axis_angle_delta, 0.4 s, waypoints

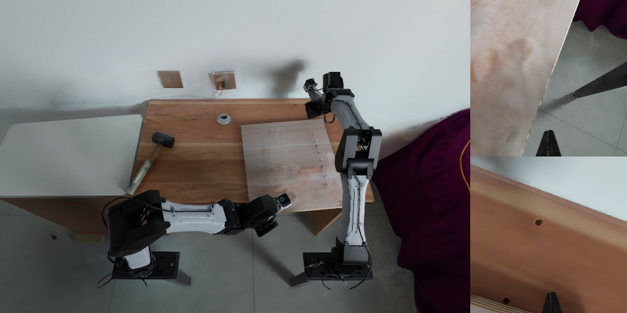R 606 -292 42, 48 18 -86, 37 -93 1, 0. L 149 -105 50, 28 -58 -77, -90 -43 0, 0. Camera -106 3 905, 49 2 -87, 1 -100 -2

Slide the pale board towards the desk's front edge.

right position: -0.1 -0.2 -0.6; rotation: 0.29 0.96 0.00 0.7
left position: 0.1 0.0 -0.6; rotation: 0.39 0.31 0.87 0.5; gripper: 0.0
